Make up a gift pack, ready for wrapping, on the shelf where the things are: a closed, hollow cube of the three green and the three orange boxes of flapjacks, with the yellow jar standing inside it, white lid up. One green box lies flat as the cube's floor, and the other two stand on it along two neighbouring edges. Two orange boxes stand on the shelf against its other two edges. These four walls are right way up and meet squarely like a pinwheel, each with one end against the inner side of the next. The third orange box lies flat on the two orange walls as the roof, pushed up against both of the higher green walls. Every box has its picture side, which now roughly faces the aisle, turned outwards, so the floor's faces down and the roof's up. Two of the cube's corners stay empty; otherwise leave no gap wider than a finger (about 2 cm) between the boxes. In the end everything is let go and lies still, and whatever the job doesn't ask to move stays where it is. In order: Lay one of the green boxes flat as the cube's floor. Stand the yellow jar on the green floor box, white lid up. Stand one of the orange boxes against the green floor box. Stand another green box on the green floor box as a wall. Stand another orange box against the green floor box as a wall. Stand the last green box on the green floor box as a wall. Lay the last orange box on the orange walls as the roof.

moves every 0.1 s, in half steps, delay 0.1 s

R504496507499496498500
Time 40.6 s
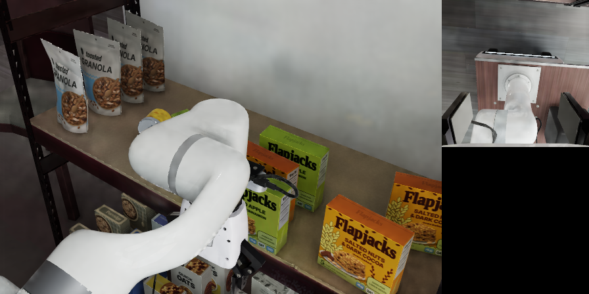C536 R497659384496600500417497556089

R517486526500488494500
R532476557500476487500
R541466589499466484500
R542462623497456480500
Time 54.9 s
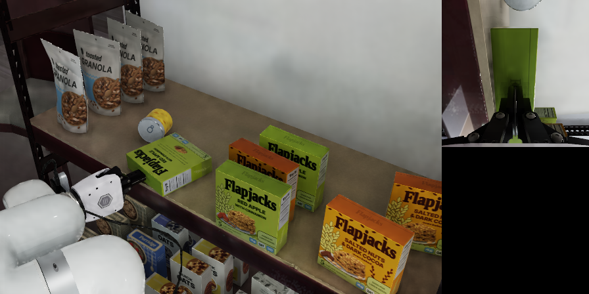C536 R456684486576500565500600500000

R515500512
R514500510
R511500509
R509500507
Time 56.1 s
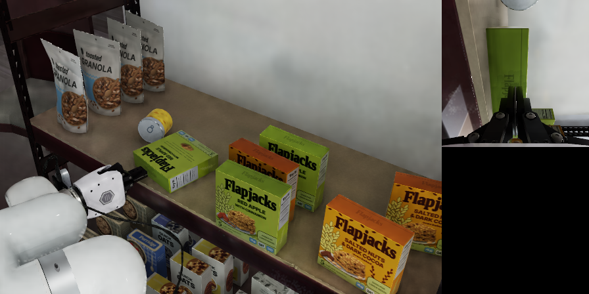C536 R456681487576500564500600500000

R492472494500500500540
R494470494500500500540
R494472494501500502540
R492472494501500502540
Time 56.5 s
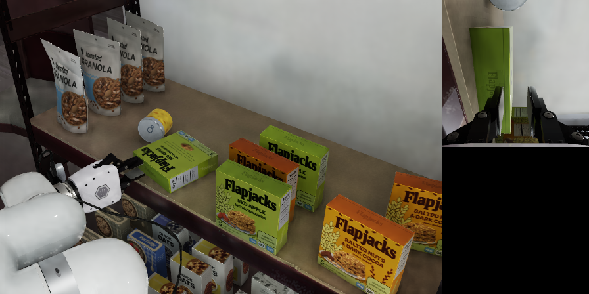C536 R455676485577500564501600499033

R489472499502500499540
R487474505502500499537
R486478507500500500522
R484480510501500502510
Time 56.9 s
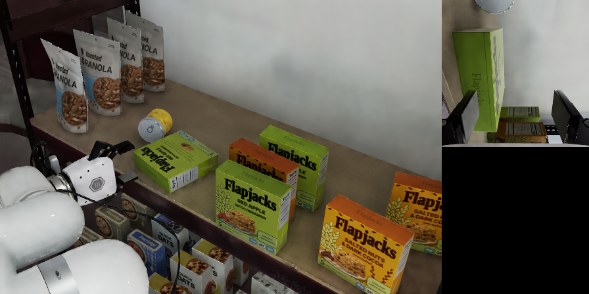C536 R452671486577500564501600500082

R490488508
R497496503
hold
hold
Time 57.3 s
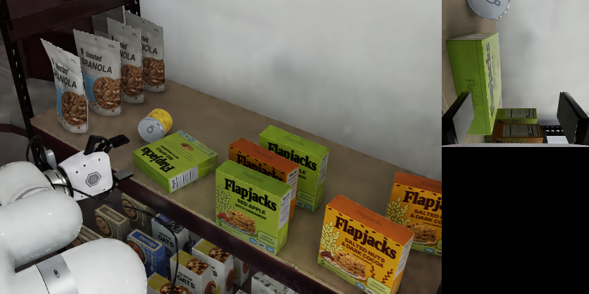C536 R451669487577500564500600500087

hold
R499498503501500502500
R497496510507502508500
R493490522514504516500
R490488531521508524500
R488484538528510533500
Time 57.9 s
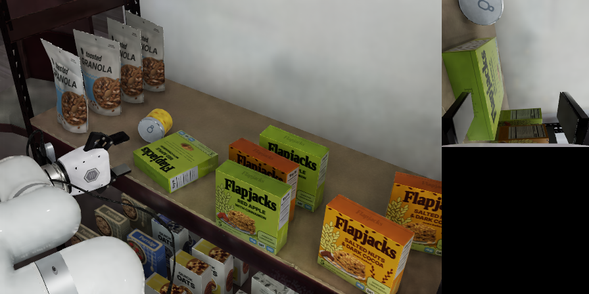C536 R449667490578503562488599511087

R484486546531512536500
R483486548535514541500
R480492551538514544500
R480494551539516546500
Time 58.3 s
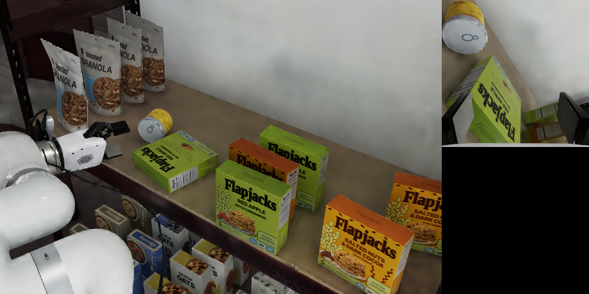C536 R446664498582511557464587535087

R481500549539518546500
R480504547541518545500
R480508545541518545500
R482512540538518544500
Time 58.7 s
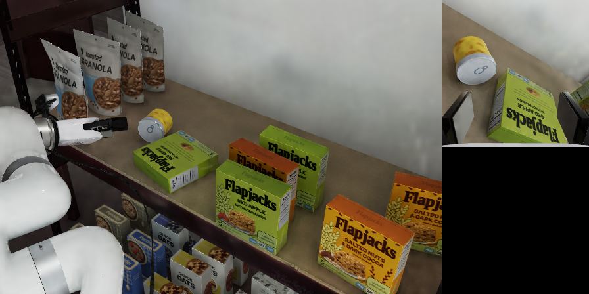C536 R442663508583524551445554564087

R485514535535516539500
R485514531531514536500
R487514524528514531500
R491512518523512524500
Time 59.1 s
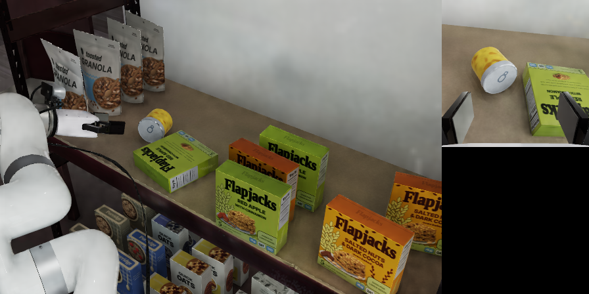C536 R439665514580536549444515581087

R492512513517508518500
R496506508508504510500
R499502504
hold
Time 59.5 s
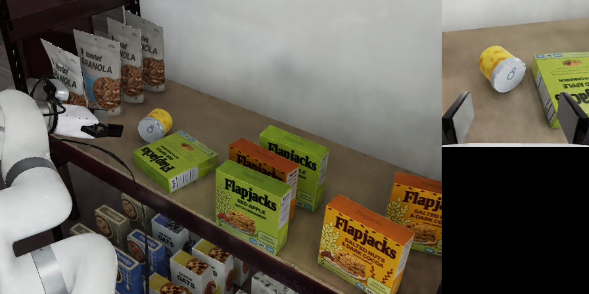C536 R438666516578539549446504584087

hold
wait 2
R509504507494492502500
R517506513489484504500
R527498512489482504500
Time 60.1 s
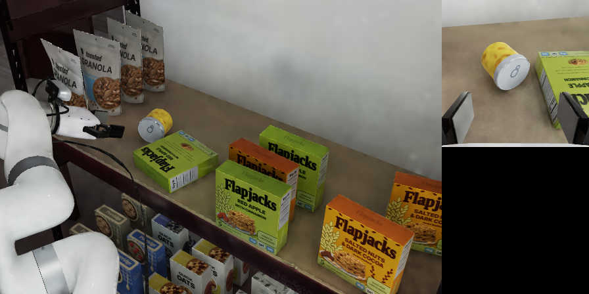C536 R439669518575542551441507580087

R524496513489480504500
R524500513488480502500
R524502513488482502500
R524502513487482505500
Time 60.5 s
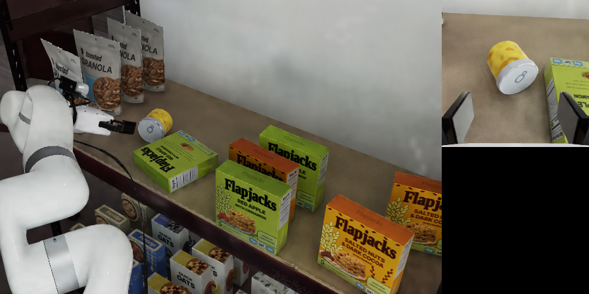C536 R443669521566548557430512571087

R524502513487480505500
R524502513489482504500
R522504514489482504500
R522504516488480502500
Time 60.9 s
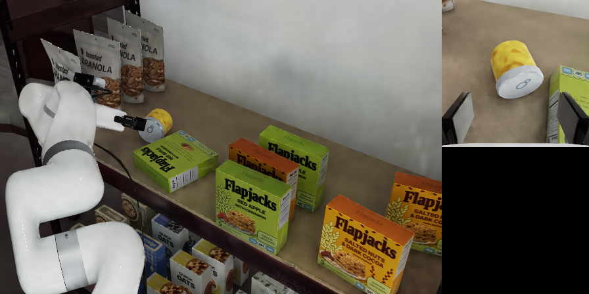C536 R447671525554557561419517556087

R524504515488482502500
R522504514489482504500
R520506516489480504500
R522506516489482504500
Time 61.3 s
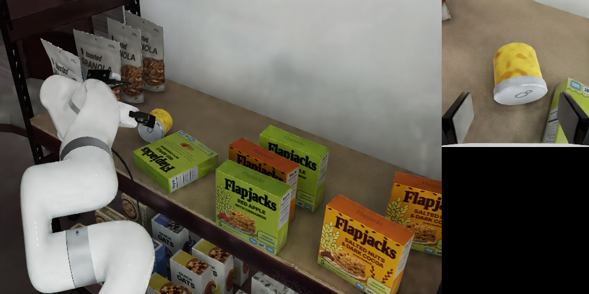C536 R451672528545563563412520543087

R522508516489486504500
R519512517492490503500
R515516520496492501500
R513520519
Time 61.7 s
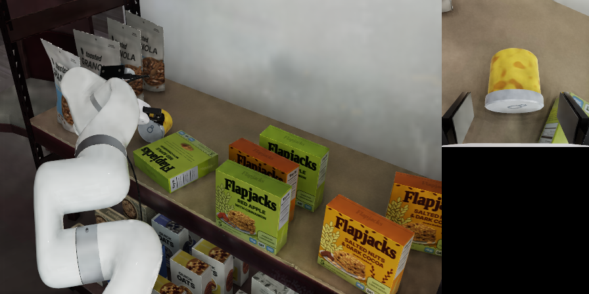C536 R455674531537568563408521532087

R512520517
R508522516
R508522518
R510522518
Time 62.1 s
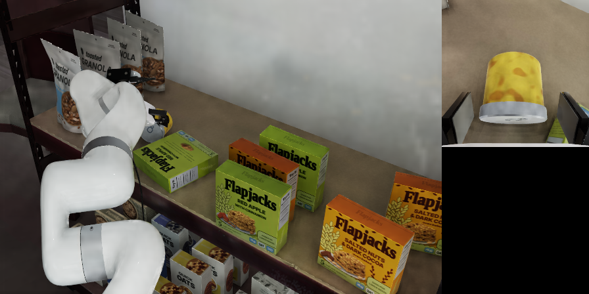C536 R457678535536569563407521531087

R510522518
R510520518
R508520516
R506516513
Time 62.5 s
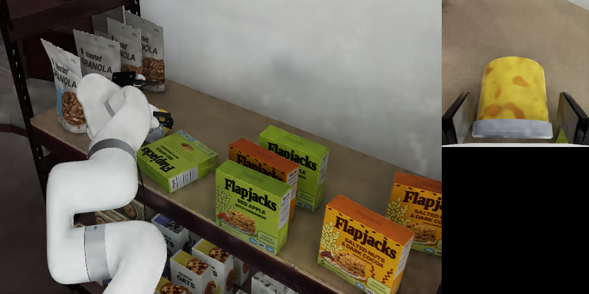C536 R459682539536569563407521531087

R503510508
R501504504500500500460
R501502502500500500460
R501500502500500500460
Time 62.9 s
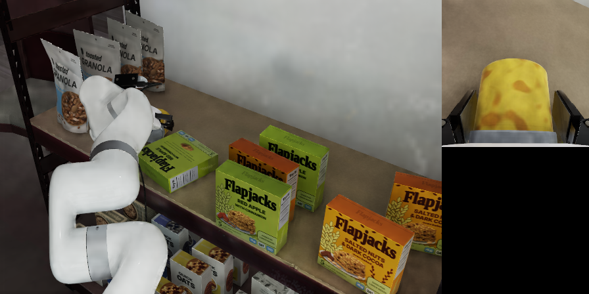C536 R460683540536569563407521531074

R500500500500500500460
R500500500500500500460
R500500500500500500460
R500490500
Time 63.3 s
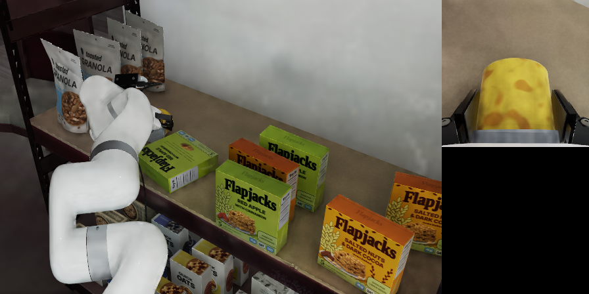C536 R460683540536569563407521531074

R500478500
R498472501
R497470499
R498472494
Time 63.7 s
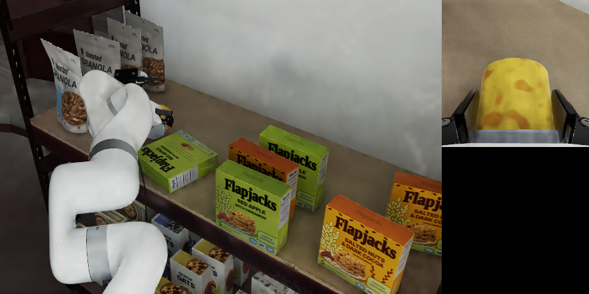C536 R460679539537569562407521531074

R499472492
R499470490
R498468488
R498470488
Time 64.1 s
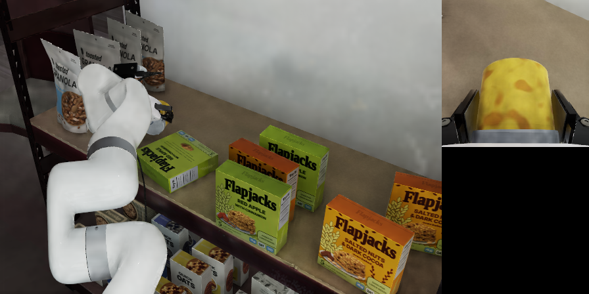C536 R460675538537569562407521531074

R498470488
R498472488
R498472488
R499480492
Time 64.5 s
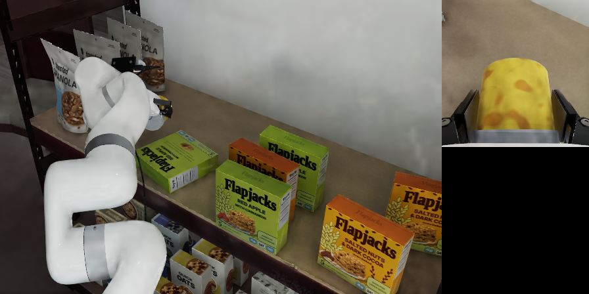C536 R460670535537569562407521531074

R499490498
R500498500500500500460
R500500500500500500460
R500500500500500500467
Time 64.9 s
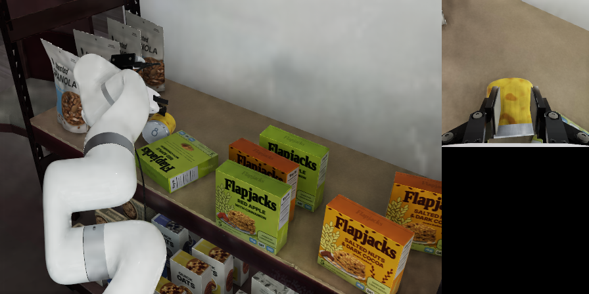C536 R460668535536569563407521531026

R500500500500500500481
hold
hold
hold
